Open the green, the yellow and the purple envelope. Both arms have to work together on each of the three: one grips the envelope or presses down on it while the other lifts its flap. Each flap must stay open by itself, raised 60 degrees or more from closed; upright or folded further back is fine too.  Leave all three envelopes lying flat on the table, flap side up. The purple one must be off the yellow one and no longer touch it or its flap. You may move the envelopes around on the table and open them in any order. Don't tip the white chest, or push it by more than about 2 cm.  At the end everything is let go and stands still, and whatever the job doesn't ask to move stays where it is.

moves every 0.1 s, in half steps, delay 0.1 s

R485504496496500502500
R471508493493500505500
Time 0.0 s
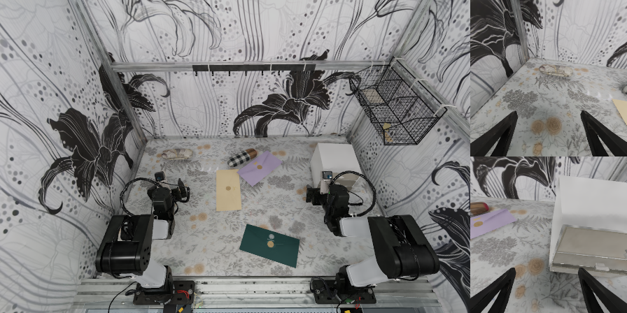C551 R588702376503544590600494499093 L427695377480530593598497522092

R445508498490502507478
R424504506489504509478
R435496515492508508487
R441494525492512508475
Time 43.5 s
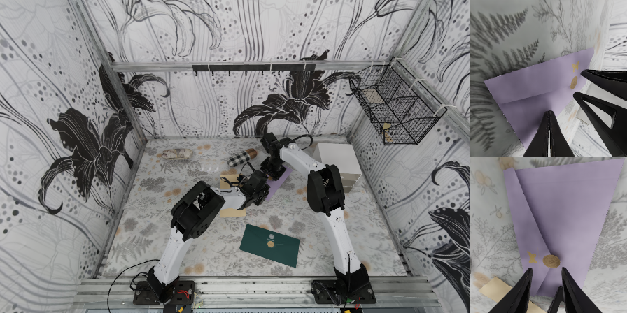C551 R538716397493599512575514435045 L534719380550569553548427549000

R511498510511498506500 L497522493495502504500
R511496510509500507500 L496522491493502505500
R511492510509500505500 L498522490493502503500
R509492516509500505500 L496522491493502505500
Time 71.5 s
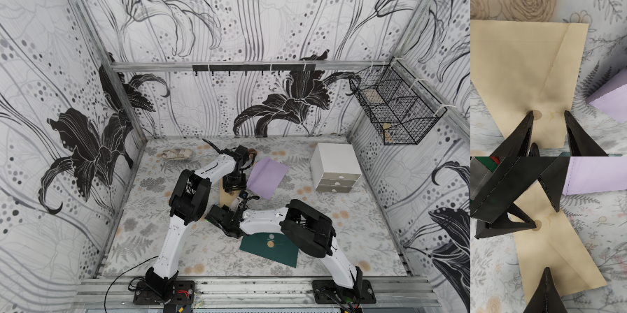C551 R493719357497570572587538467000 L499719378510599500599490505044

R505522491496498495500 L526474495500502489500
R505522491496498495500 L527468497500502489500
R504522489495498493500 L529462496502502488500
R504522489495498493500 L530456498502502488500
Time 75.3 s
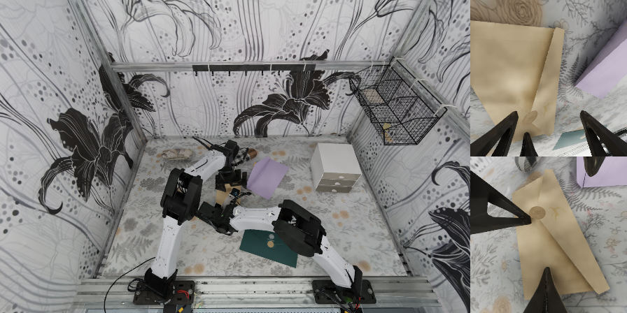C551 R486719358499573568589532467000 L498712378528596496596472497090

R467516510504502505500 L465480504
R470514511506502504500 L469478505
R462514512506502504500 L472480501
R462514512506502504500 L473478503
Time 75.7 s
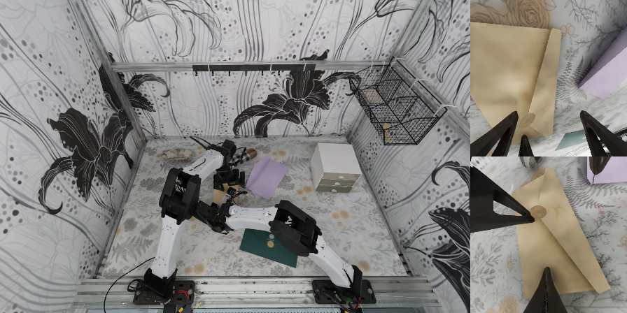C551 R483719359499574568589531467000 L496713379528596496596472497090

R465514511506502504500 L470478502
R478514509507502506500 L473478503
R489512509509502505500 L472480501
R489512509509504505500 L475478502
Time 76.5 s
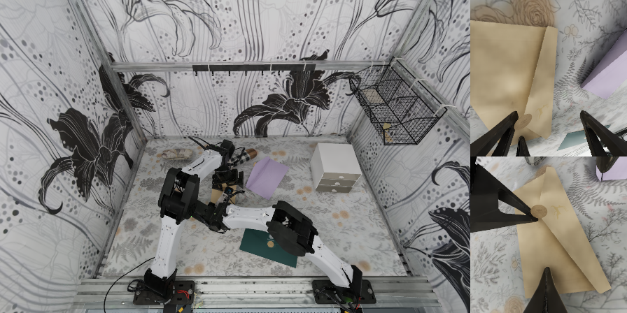C551 R480719359499574567589531467000 L494713379529596497596471496090

R489514509506502504500 L484488498
R489514509506504504500 L491498493
R489512509507504506500 L495506493
R489512509507504506500 L496508495
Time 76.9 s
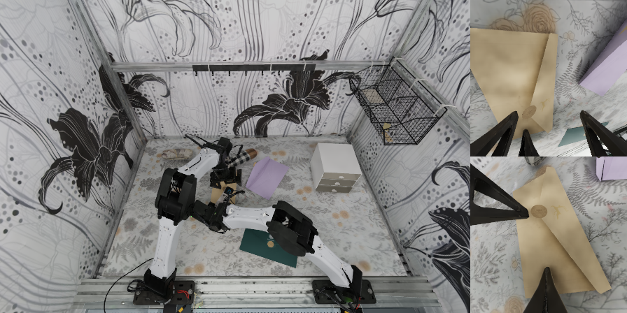C551 R480719359499574567589531467000 L493710379529596498596471496090

R487512510507502506500 L497506499
R489512509507502506500 L500506500
R488512507506502504500 L500504500
R489512509506504504500 L500504500
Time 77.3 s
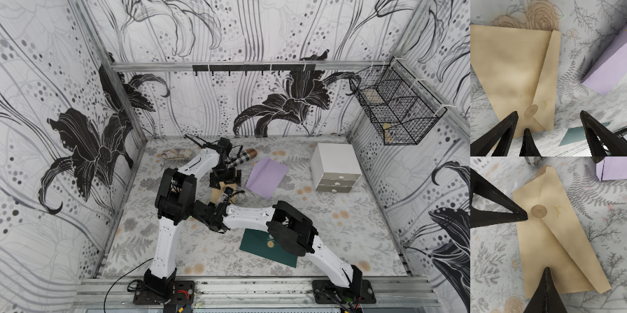C551 R480719359499574568589531467000 L492710379528596498596472496090

R489512509506504504500 L502504499
R487512510507502506500 L502504499
R486512508507502506500 L502504499
R487512510507502506500
R489512509506504504500
R489512509506504504500
R488512507507502506500
R487512510507502506500
R487512510507502506500 L497508499500502496500
R489512509506502504500 L493514494501506491500
R489514509506504504500 L494516496500506485500
R489512509506504504500 L498508505503504477500
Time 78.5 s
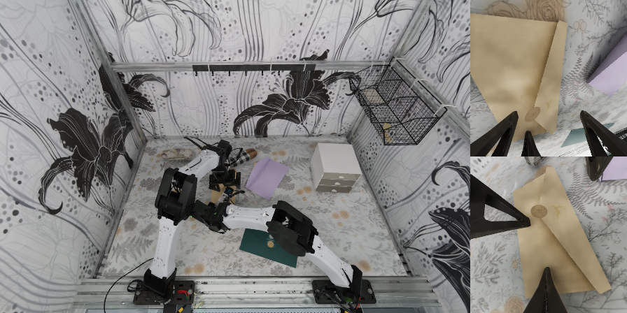C551 R480719359499574568589531467000 L491713377527596495596473496090

R488512507507502506500 L521492513506502469500
R487512510507502506500 L540486513507500465500
R487512510507502506500 L561478511506502469500
R488512507506502504500 L577476506504502474500
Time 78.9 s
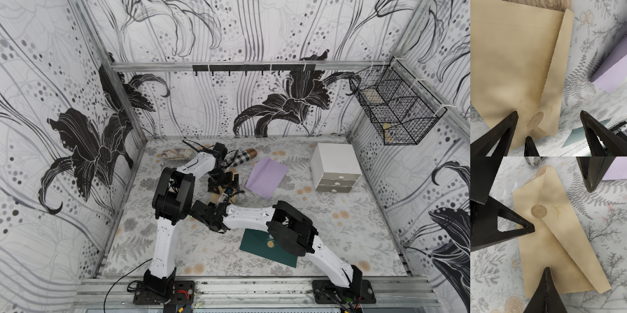C551 R480719359499574568589531467000 L491715377536593495593464496090

R489512509506504504500 L582468504503500481500
R489514509506504504500 L588462501501500487500
R487512510507504506500 L586460507502498488500
R486512508507502506500 L578470504497496488500
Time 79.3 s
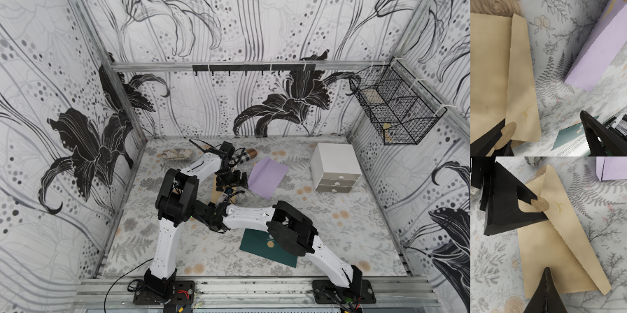C551 R480719359499574568589531467000 L502710377542590497590457492090

R489512509506502504500 L554484499493494488500
R489512509506502504500 L535490496490494487500
R488512507506502504500 L521476498489496485500
R488512507506502504500 L513460501493496483500
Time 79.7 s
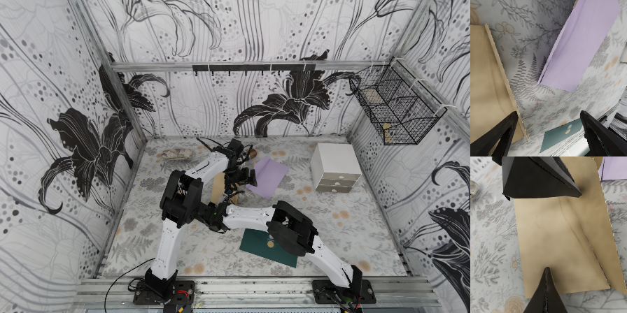C551 R480719359499574568589531467000 L510707377546589498588454492090

R494496511506502504500 L507440512494498481500
R500478515506502504500 L498428520494498481500
R500462526506502504500 L490416537497496484500
R499444538506502504500 L484424544495498489500
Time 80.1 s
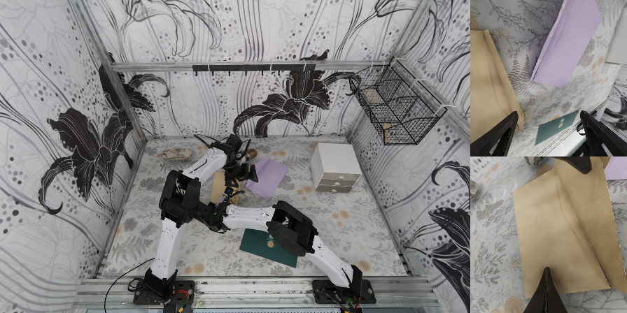C551 R480719359499574568589531467000 L511699379552586498585448494090

R494436537507502506500 L487462525492502492500
R492430536509502507500 L490496502488504497500
R492426538516504506500 L493516483485504500500
R490420542518506507500 L499514487488502498500
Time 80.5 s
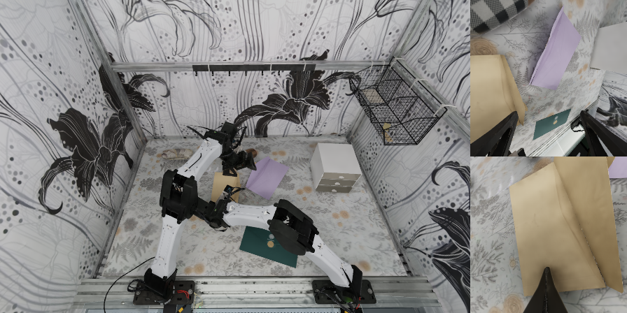C551 R481719359499578563590528467000 L509690384554584499584446494090

R489416544522506510500 L503508497494502496500
R488412549523508512500 L504504500496502495500
R490414548524508509500 L504504500
R488414549524508511500
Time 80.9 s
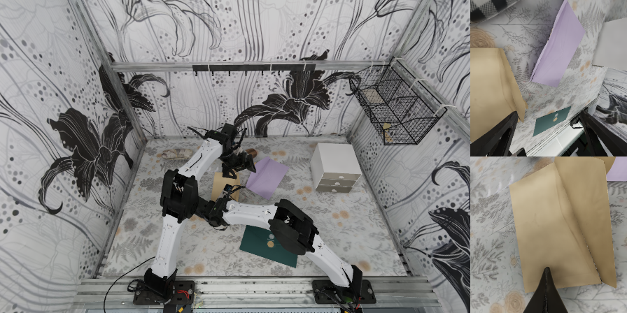C551 R481717359500579561591526467000 L509691383554584496584446495090

R486418548525508513500
R489426546524508511500 L500494504
R491426545524508511500 L500496504
R489426546525508513500 L499498503
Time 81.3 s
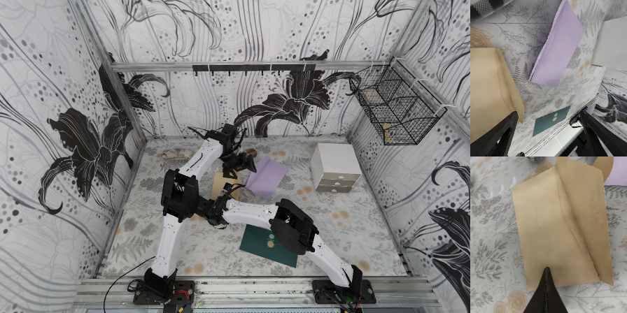C551 R481716359500579561591525467000 L510691383555583495583444495090

R487426547525508513500
R489430544525508513500
R492438536522506510500
R499452522518506505500
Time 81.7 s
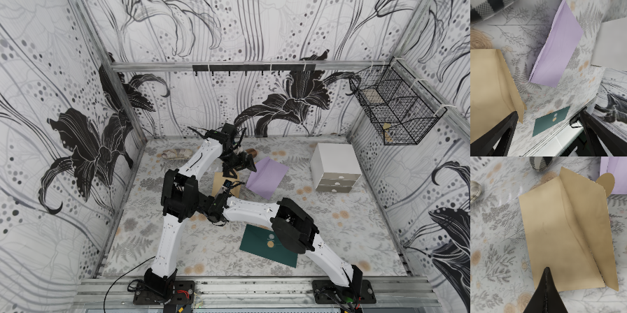C551 R479712362498577564590530467000 L510691383556583496583444495090

R501464513512504503500
R501476508509504501500
R501490502
hold
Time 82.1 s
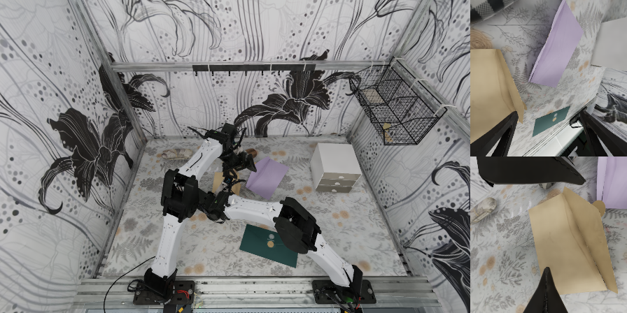C551 R479707365497572569588534468000 L510691383556583496583444495090

R502508495
R502510495
R502510495
R502510495
R503510497
R503508497
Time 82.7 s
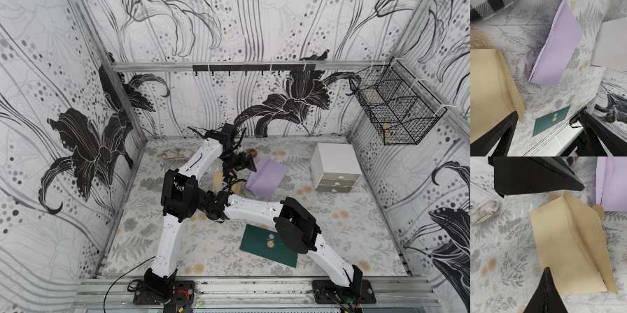C551 R479706366498571570588534468000 L510691383556583496583444495090

R501508497
R501508497
R499506498
R499506498
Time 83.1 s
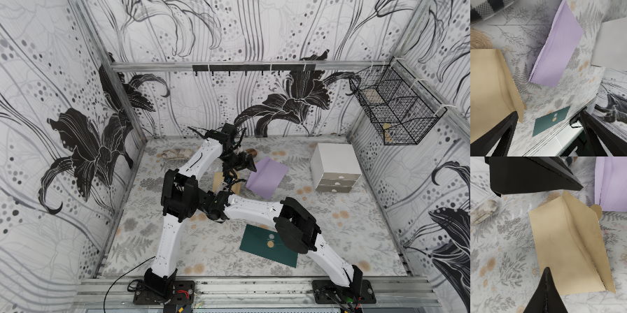C551 R480706365499572570588534467000 L510691383556583496583444495090

R510498483 L486506497505506502500
R521490467 L472512495511512504500
R547484453 L458514494518520507500
R560470446 L452500499529526507500
R557460449503498507500 L459478505537528504500
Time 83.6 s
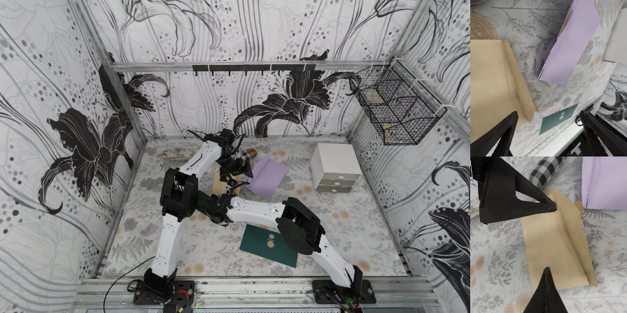C551 R486708361502574568589529466000 L505699381552585490585448492090

R555460457505498511514 L460464504543530503491
R556472458505498511508 L463464505545532503491
R559482459503498507506 L462470503541530504495
R559486459503500507504 L463474505541532504491
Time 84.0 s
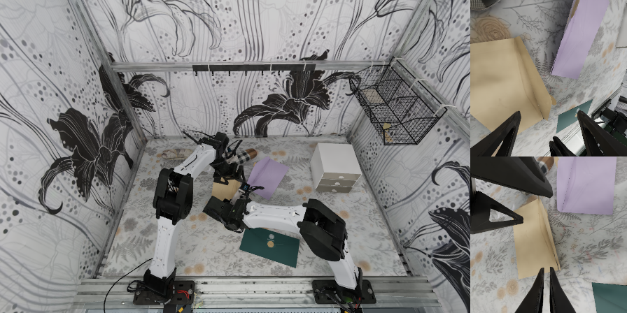C551 R498703353501573568589531466009 L498701378548587493584452475082

R558486458505500507506 L465478504539532505491
R559490459505498507500 L467476503539532505495
R545490468500490496507 L465476500544536505490
R532492478496480486507 L462476497547538508490
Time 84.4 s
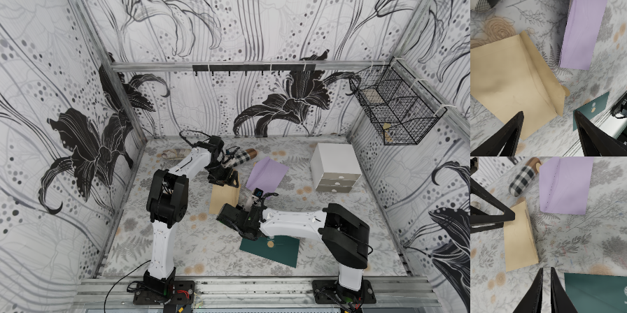C551 R509702347500574568589531467015 L492703376544589495581458458071

R523494482493472479511 L461476495550542509485
R532506478487466471507 L463474496551544508490
R535508474484464468511 L466476497551546508486
R534510472481462467508 L468478496552546510491
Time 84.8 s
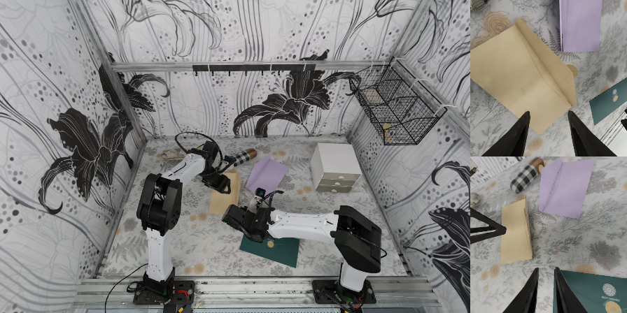C551 R512700344498575566594524476028 L485705371540592501572469438052

R535512474481460467511 L473478494552546510486
R537512475481460467507 L477476492554546509490
R536514473481460467511 L482474493554546509485
R536512473479460467508 L484474494554546509490
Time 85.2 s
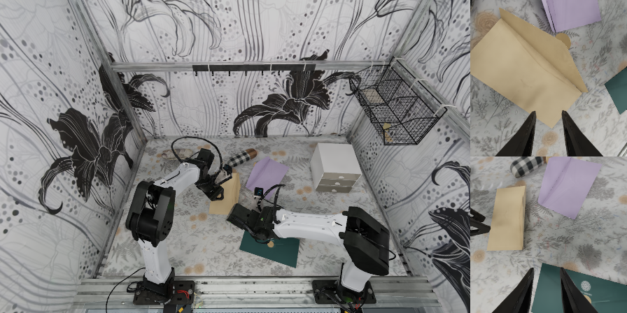C551 R516700341499579561599508491041 L480707366537593507558484420034

R536514472479458467511 L489474494552546510486
R536514473480458469507 L492474492552546510491
R536514472480458469511 L498474490552546510487
R534514472479456472507 L501472487552544510491
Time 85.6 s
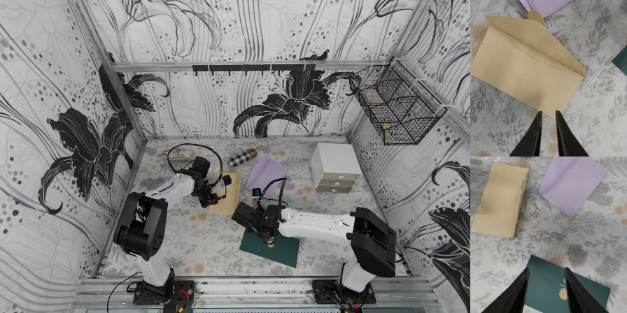C551 R520700338500584555599494509055 L476708361534593516540501408016

R532514473479456472510 L509472485552546510486
R531516471477456473506 L511472484552546510491
R529516470478456475500 L513472486552544510500
R529516470478456475500 L514472483552542510500
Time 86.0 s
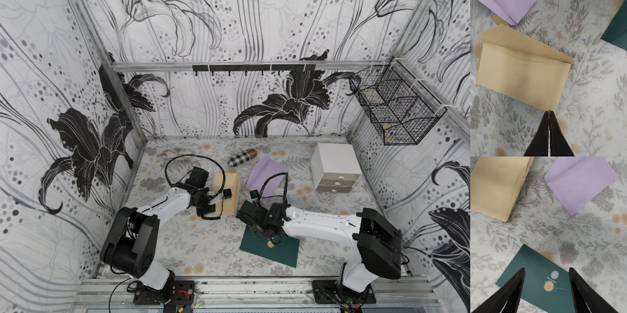C551 R524701336501588548594483528066 L475708354534591525518520404000

R529516470476456475500 L519470483552542510500
R529516470477456477500 L521470482552542510500
R527516471477454477500 L523470483552542510500
R526516469476454480500 L524472481551540508500
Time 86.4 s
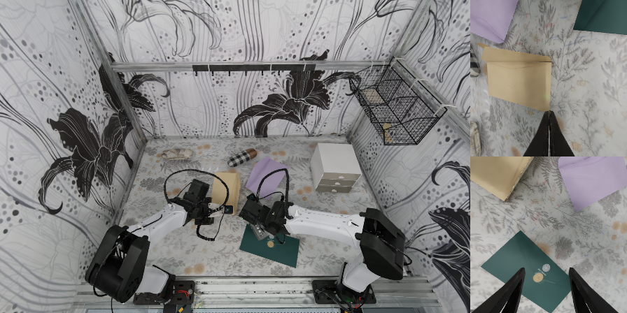C551 R527702333503591541585476547066 L477708347534588534496537407000

R524516470476454480500 L526472480551538508500
R521516469477454482500 L529470481551538508500
R521518469475454482500 L531468482551536508500
R519518468475454482500 L533468481553534508500
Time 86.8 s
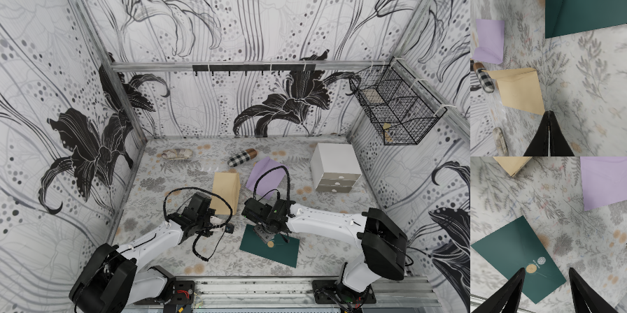C551 R530703331504594534571474565066 L479709340537583542474552419000

R518518471473454483500 L537472475551532508500
R515518470474454485500 L540472472551530506500
R512518473475458487500 L551472467540518502500
R509518475478462490500 L556474463529506496500
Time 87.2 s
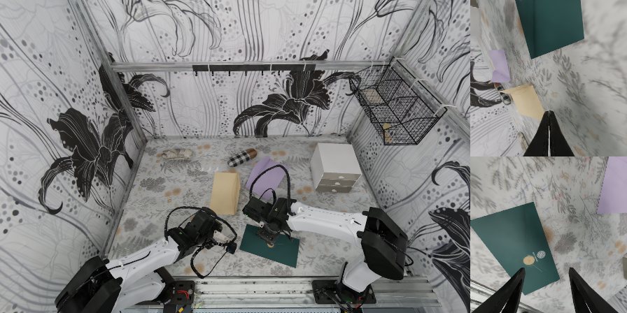C551 R532704328505596526555475580066 L484709331541578548455563437000

R505518476478464490500 L560476461520496491500
R504516479482472493500 L541478478515488489500
R502520480482478495500 L537486484510484487500
R500520480485482496500 L536488489508482488500
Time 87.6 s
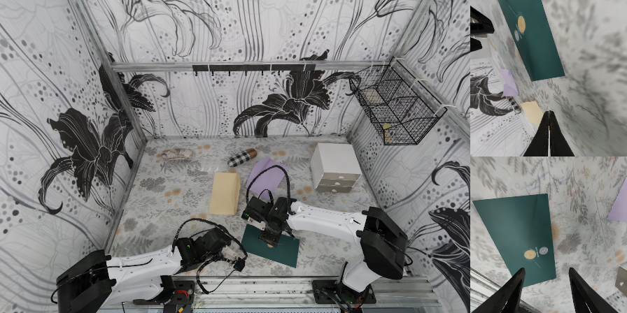C551 R533705326505598521541478588066 L493709323542575550448566446000

R500520480485484496500 L542486486507486486500
R500522480485484496500 L544478492508488483500
R500520480485486496500 L546468500508486479500
R500520480487488495500 L546464502509488476500
